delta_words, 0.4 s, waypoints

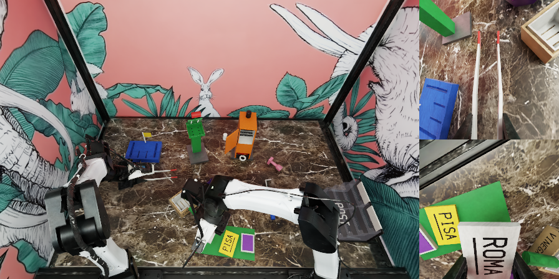R 15 800 281, -7 100 -5, -90 -4 44, 49. L -241 780 464, 55 75 37, 15 34 -93, 32. Camera 887, 1 77 64, 100 -2 0

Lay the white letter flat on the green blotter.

R right 2 down 61 near 11 tipaway 3 ccw 4 tipright 4 close 10 L left 22 down 45 away 17 tipnear 17 ccw 4 tipright 13 close 1
